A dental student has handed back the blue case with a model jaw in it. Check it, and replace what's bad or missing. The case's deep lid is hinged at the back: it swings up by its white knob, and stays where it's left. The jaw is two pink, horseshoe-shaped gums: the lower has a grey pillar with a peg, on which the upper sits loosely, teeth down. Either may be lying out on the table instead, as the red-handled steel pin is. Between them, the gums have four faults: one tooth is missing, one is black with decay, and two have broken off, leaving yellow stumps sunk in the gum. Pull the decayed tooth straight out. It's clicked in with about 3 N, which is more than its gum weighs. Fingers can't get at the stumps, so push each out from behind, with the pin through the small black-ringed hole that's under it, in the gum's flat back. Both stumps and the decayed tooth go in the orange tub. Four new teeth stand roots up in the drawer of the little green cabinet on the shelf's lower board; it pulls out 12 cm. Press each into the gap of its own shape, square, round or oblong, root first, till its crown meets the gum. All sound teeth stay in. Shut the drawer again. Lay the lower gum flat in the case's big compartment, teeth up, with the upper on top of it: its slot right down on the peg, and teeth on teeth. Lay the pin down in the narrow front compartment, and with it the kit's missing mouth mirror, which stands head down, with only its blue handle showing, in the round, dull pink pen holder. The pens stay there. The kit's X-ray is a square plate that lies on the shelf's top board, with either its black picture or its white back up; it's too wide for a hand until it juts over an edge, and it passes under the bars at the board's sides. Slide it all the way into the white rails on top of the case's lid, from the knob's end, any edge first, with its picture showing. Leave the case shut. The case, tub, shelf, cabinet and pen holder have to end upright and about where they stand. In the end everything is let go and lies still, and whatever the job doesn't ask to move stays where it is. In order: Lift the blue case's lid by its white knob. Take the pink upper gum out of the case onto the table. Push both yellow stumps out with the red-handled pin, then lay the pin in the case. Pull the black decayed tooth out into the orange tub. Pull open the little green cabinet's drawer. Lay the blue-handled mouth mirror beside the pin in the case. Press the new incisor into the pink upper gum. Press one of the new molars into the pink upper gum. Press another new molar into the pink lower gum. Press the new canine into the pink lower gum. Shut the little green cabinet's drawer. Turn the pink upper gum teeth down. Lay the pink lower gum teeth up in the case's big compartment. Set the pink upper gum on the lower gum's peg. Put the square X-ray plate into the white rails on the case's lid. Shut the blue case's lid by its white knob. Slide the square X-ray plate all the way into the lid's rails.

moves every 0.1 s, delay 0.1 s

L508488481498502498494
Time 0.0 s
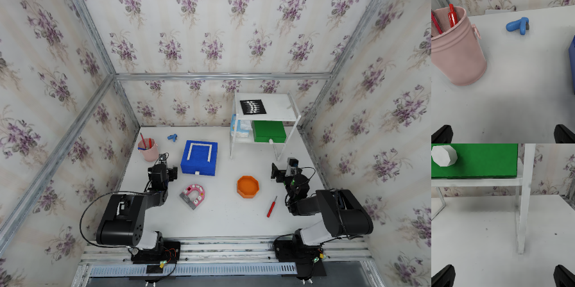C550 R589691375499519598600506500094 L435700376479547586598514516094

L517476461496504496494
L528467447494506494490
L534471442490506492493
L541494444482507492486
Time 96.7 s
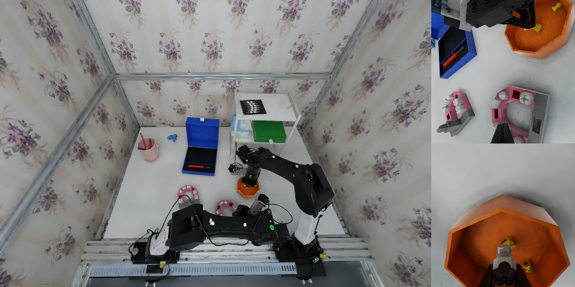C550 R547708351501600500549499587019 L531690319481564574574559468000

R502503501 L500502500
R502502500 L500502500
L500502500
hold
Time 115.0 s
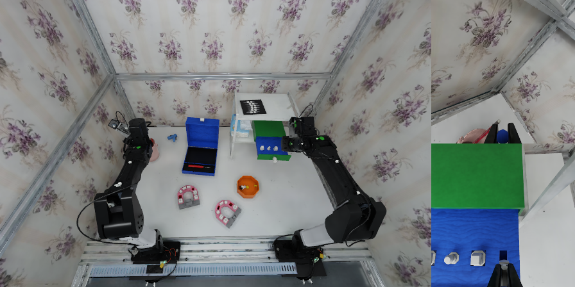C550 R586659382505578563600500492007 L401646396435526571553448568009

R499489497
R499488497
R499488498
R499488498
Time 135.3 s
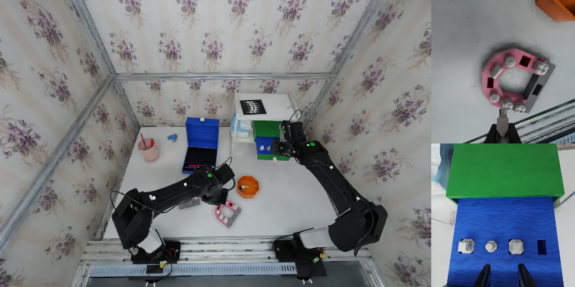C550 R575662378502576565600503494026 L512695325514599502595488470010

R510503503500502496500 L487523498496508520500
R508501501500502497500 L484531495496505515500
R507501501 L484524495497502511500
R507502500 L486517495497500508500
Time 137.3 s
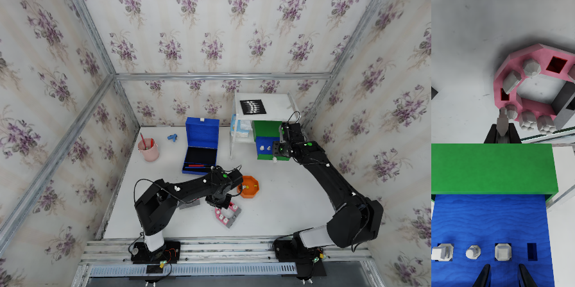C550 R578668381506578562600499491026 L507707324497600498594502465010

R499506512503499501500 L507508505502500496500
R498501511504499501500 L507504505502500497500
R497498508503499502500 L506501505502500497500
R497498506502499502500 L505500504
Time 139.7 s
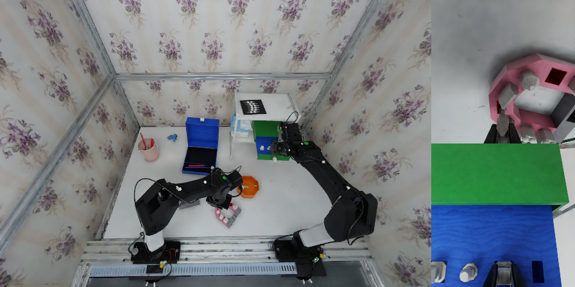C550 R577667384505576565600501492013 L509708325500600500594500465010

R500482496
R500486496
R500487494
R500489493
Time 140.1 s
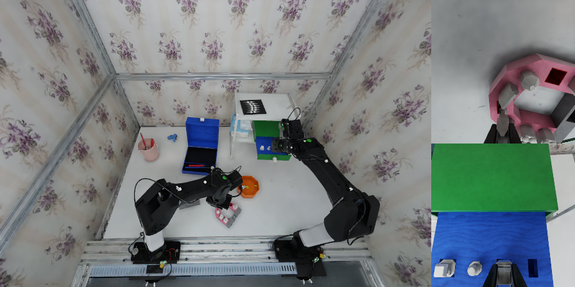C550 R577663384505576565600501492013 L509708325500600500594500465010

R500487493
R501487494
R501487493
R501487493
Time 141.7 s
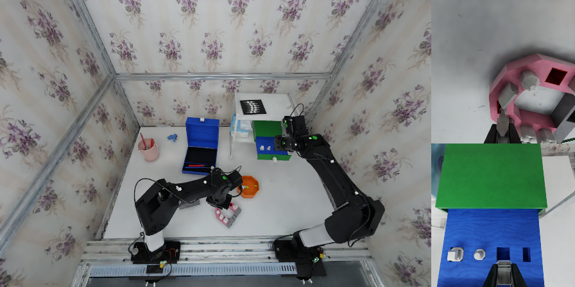C550 R578657381505576564600501492013 L509708325500600500594500465010

hold
L499501500
L499501501
L499504501499499501500
L500505501
L501507500499500502500
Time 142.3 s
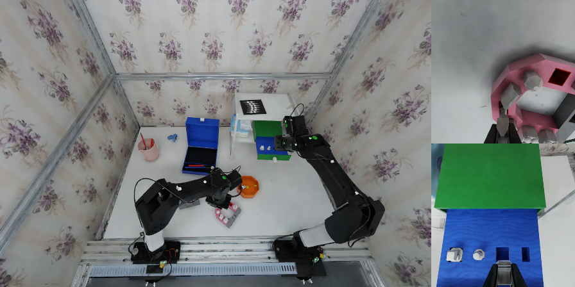C550 R578657381505576564600500492013 L508709325499600499594501466010

L501507500
L502508501
L502508501501501499500
L501510500
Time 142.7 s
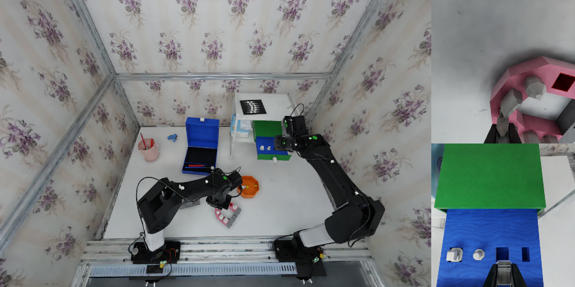C550 R578657381505576564600500492013 L508711325498600499594501466010

L501511500501501498500
L501511501
L502512501
L502509501
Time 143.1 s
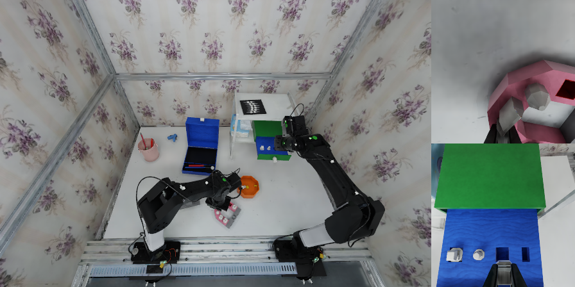C550 R578657381505576564600500492013 L508713325499600499594501466010

L501509501
L501509501
L501509501
L501509501
L501505501
L501502501
L501499501
L501495501
L502495501
L502495502
L502495501
L502495501
L502495502
L502495502
L502495502
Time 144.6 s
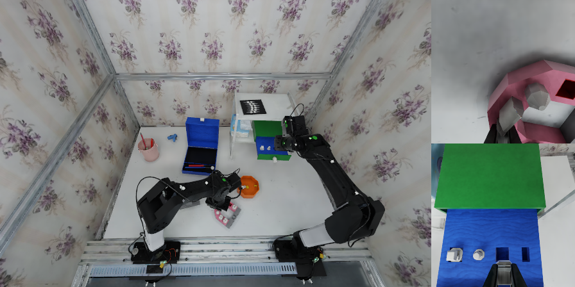C550 R578657381505576564600500492013 L508713325499600499594500466010

L502496501
L502496502
L503496502
L503496502
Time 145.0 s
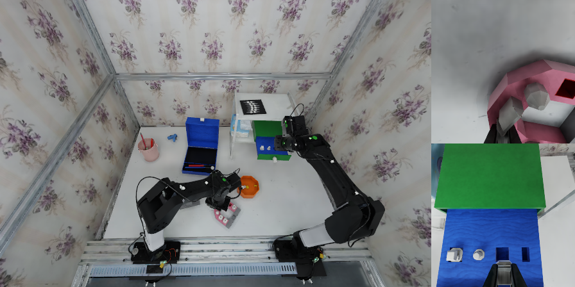C550 R578657381505576564600500492013 L507713325499600499594501465010

L503497502
L503498501
L502498501
L502498501
L502498501
L502498501
L502499501
L502499501
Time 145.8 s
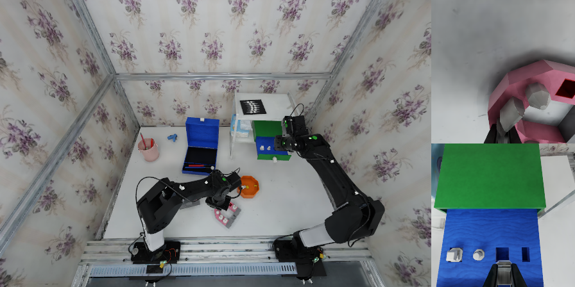C550 R578657381505576564600500492013 L508712325500600499594500465010

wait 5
R483490494505500513500 L500502500
R466479487509501525500 L500503500
R451473480511500537500 L500505500
R443470475512498543500 L499506499
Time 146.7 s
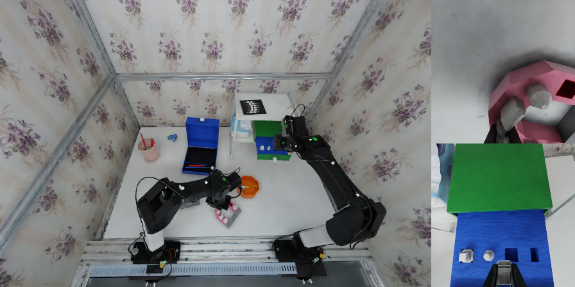C550 R569652378491570571597521491013 L509712325501600500594499465010

R442474476509496546500 L499506499500500501514
R440479478506494548500 L497506498500500501513
R439484479503492548500 L497506497499500501508
R438485478501489548500 L495506497
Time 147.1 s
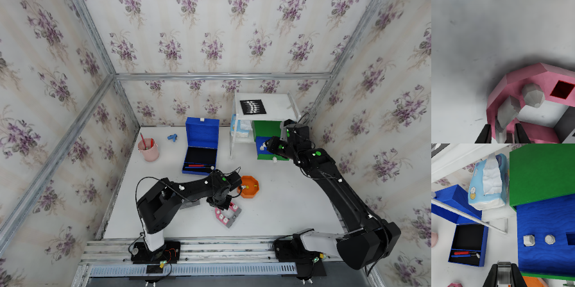C550 R555647373465557574583556495013 L510712326502600501594498465022

R438485477499486547500 L494506496
R438484476498484547500 L494506496
R438487474496481545500 L495490496
R438489472494479544500 L497472497
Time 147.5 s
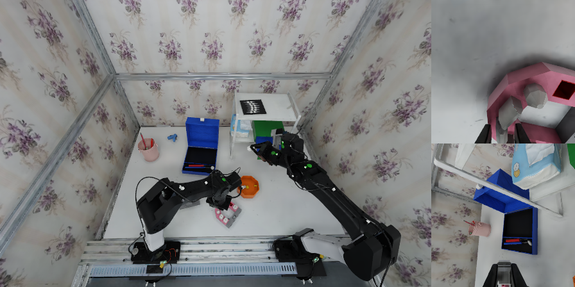C550 R538647367436539566552586499013 L509713326501600500594499465022

R441491472493477541500 L497460501500495496500
R444494473493476538500 L499453505501490489500
R450499475492476532500 L495458508500482480500
R455501475493476528500 L493464510499476474500
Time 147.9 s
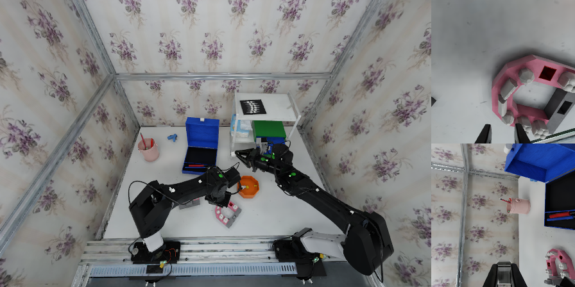C550 R521651361415519549519598495013 L508700327511599504595491471022

R471493480497482521500 L494470511498474470500
R485488483501488514500 L499471512497475467500
R495485487503493509500 L506468516498477463506
R498490489503495505500 L508466518499478461506
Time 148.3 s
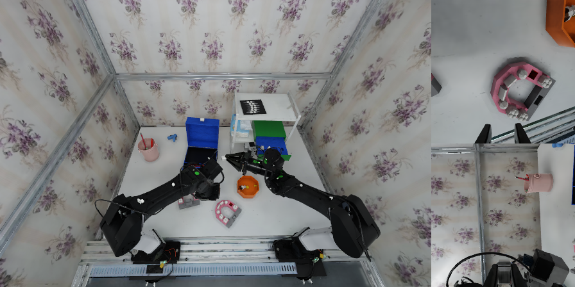C550 R514649358408505538503600493013 L502690331541591511591459501026

R499497490502496502500 L509463519501480460505
R499501490501497501500 L510459520502482459500
R500502492 L509455522503486458500
R500500494 L509451523504488457500
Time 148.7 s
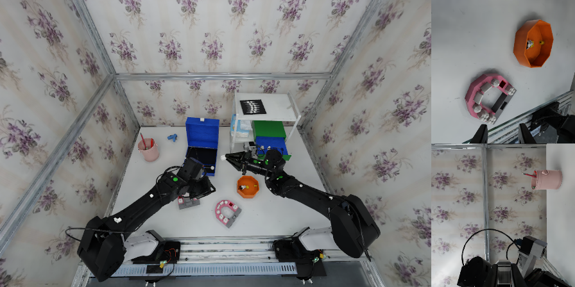C550 R514650357407504536502600493013 L501682336564574523572432517029

R500497496 L507447524506491457505
R501496498 L507443523508494457505
R500498499 L505438524512498457505
L503433524514501458500
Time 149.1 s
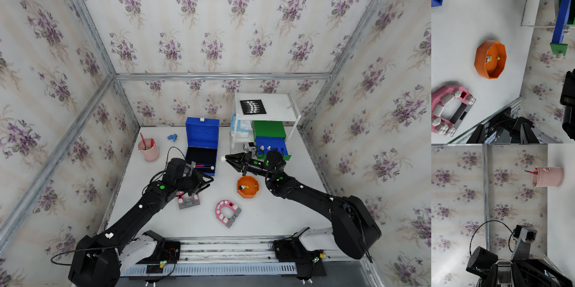C550 R514648355406503535501600495013 L499669344584540537534409522035

R500502501 L503433522517505463500
R500502501 L504433519518507468500
L517448516516508477500
L528462514512507485500
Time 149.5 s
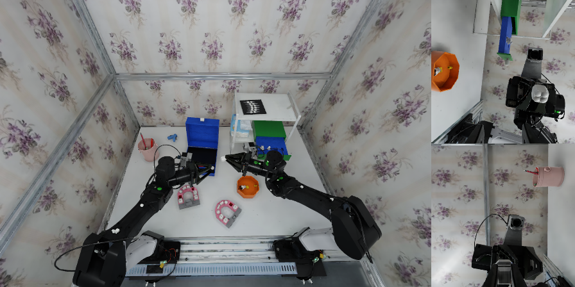C550 R514648355406503535501600495013 L500657351591513539509401513036

L524474509510505491500
L515476506509503494500
L504475506509500495500
L501478506508499496500
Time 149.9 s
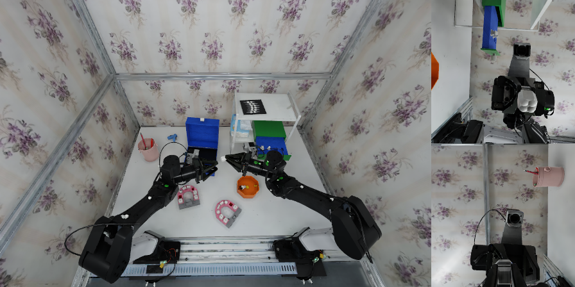C550 R514648355406503535501600495013 L506655351593508535504401510036

L501481506507499496500
L501483505507500497500
L501486504506500497500
L501492503503500498500
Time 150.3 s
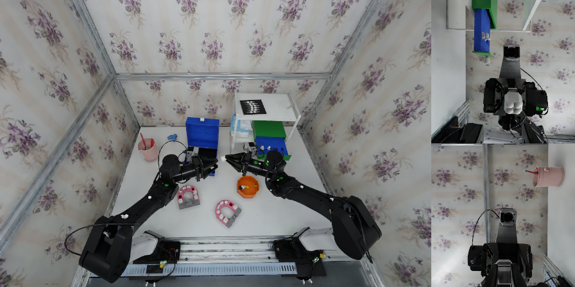C550 R514648355406503535501600495013 L506651352593504536502400505036

L500498502
hold
hold
hold
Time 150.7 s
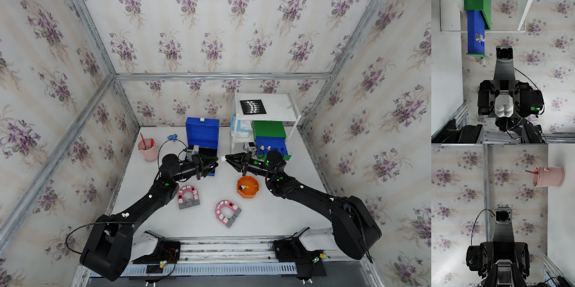C550 R514648355406503535501600495013 L506650353593502536501400504036

hold
L505500502
L510500503
L513500504
L511500503
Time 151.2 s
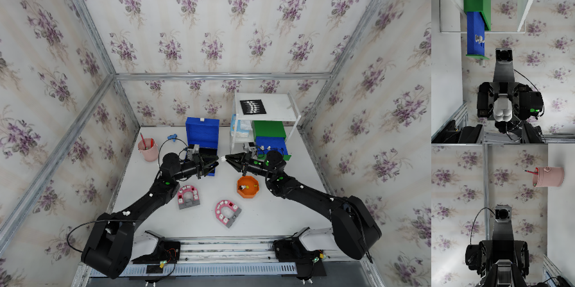C550 R514648355406503535501600495013 L508650354593502536501400505036

L509500503
L508500503
L510500503
L508500501
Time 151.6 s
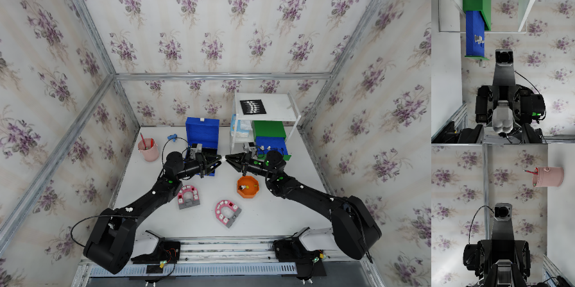C550 R514649355406503535501600495013 L511650355593503535501400505036

L507500502
L507500502
L506500501
L505500500
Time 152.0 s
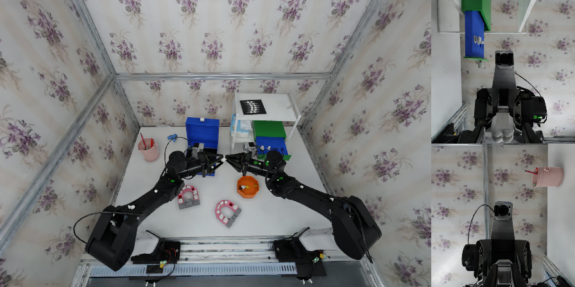C550 R514649355406503535501600495013 L512650356593503536501400505036

L503500499
L502500499
L502500499
L502500499
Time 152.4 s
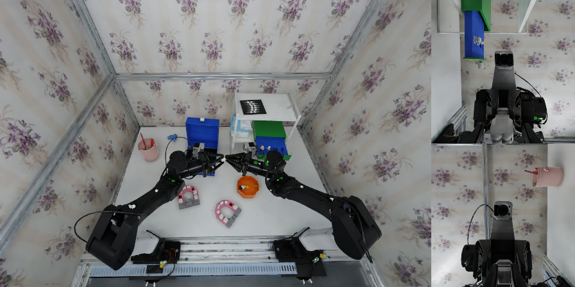C550 R514649356406503535501600495013 L512650356593503536501400505036

L502500499
hold
L501500500501500500495
L500500500501500500495
